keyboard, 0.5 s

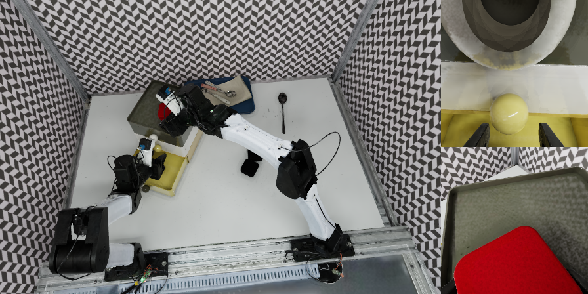R -181 721 531, -71 56 44, 53 0 85, 84. L -242 854 455, 31 42 85, 95 -3 -32, 43. Camera 942, -1 87 49, 100 2 0

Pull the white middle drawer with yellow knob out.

R> r1
